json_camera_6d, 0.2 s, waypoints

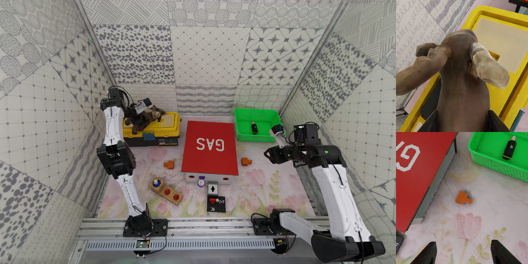R 332 90 716, -22 9 97, 94 -26 24, 59. L -298 -88 899, 40 6 91, 52 81 -28, 50. Camera 886, 2 -63 -77
{"right": {"position": [0.332, 0.090, 0.716], "rotation": [-0.272, -0.962, 0.031, 0.936, -0.257, 0.239], "gripper": 0.059}, "left": {"position": [-0.298, -0.088, 0.899], "rotation": [0.754, -0.589, -0.290, 0.521, 0.806, -0.281], "gripper": 0.050}}

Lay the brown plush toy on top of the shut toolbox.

{"right": {"position": [0.332, 0.090, 0.716], "rotation": [-0.271, -0.962, 0.032, 0.937, -0.256, 0.239], "gripper": 0.060}, "left": {"position": [-0.296, -0.091, 0.901], "rotation": [0.751, -0.583, -0.309, 0.516, 0.811, -0.275], "gripper": 0.010}}
